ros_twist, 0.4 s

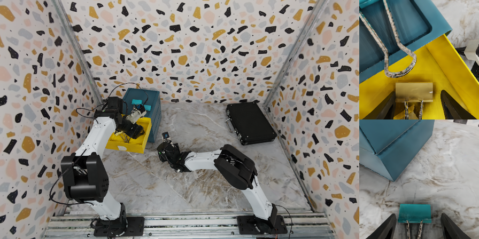R 370 119 40, 78 26 -57, 33 -94 2, 61. L 388 257 180, 42 -37 -83, -64 -77 2, 61. Camera -147 76 874, 66 -3 -75, -1 -100 3

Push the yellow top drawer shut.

right_twist: {linear: {x: -0.061, y: -0.063, z: 0.055}, angular: {x: 0.02, y: 0.00, z: 0.00}}
right_gripper: {position: 0.061}
left_twist: {linear: {x: -0.020, y: 0.024, z: 0.106}, angular: {x: -0.04, y: -0.13, z: 0.06}}
left_gripper: {position: 0.061}
